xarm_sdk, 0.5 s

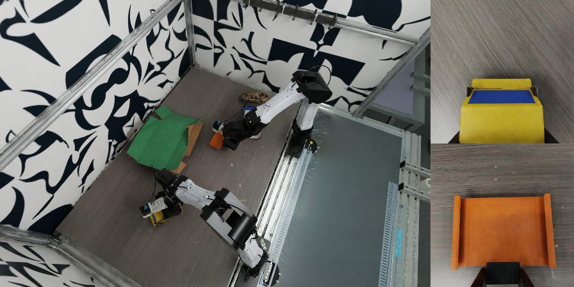R 316 -121 26, 48 -1 -88, -3 -100 -1, 29. L 407 301 38, 33 46 -82, 82 -57 1, 58. Camera 127 384 944, 22 -45 -87, -90 -44 0
right.set_servo_cartesian([315.5, -120.7, 26.5, -179.3, -28.7, -2.0])
right.set_gripper_position(266)
left.set_servo_cartesian([407.2, 301.2, 38.4, 179.1, -34.8, 55.8])
left.set_gripper_position(531)

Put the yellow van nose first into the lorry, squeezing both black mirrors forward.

right.set_servo_cartesian([303.3, -97.6, 16.1, -180.1, -30.0, -9.5])
right.set_gripper_position(136)
left.set_gripper_position(409)
